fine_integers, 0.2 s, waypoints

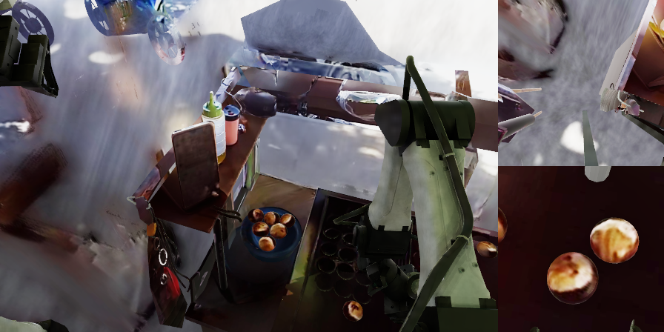R 203 -358 -220, -22 -63 -74, -96 27 6, 54. L 269 269 304, 47 0 -88, -2 -100 -1, 92. Camera -130 -11 542, 72 -1 -70, -4 -100 -3
20285,-35814,-21997,15218,-19540,5199,5359,26852,26895,30396,-30451,307,-7546,9180

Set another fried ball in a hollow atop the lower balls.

20839,-36721,-21370,14814,-19452,5874,5376,26866,26892,30424,-30446,310,-7568,9180
